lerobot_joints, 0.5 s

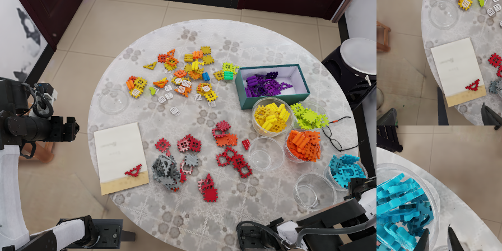R joints -67 83 53 -36 -5 29, 144 -607 101, 25 -34 -91, -96 3 -27, 18. L joints 11 77 98 -85 7 10, 272 346 314, 45 -2 -89, -1 -100 2, 92. Camera -17 -10 927, 44 -2 -90, 1 -100 2
{"right_j1.pos": -67.0, "right_j2.pos": 83.4, "right_j3.pos": 52.9, "right_j4.pos": -35.7, "right_j5.pos": -5.1, "right_j6.pos": 28.8, "right_grip.pos": 20, "left_j1.pos": 11.5, "left_j2.pos": 77.2, "left_j3.pos": 97.7, "left_j4.pos": -84.9, "left_j5.pos": 6.9, "left_j6.pos": 10.4, "left_grip.pos": 100}

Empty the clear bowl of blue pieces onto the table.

{"right_j1.pos": -66.6, "right_j2.pos": 85.8, "right_j3.pos": 51.3, "right_j4.pos": -30.9, "right_j5.pos": -4.9, "right_j6.pos": 29.4, "right_grip.pos": 19, "left_j1.pos": 11.5, "left_j2.pos": 77.2, "left_j3.pos": 97.7, "left_j4.pos": -84.9, "left_j5.pos": 6.9, "left_j6.pos": 10.4, "left_grip.pos": 100}
